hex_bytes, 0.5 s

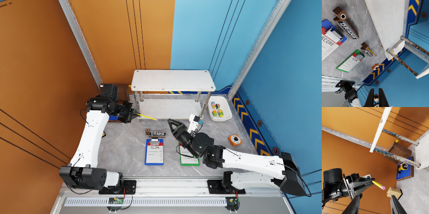R 55 540 365, -60 -2 80, 26 94 22, 43. L -116 559 430, 60 71 38, 28 -63 72, 8. Camera 863, 1 76 65, 100 -1 0

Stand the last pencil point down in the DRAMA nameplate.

80C80580E7FD81380F8B67068518B77956E274EF16
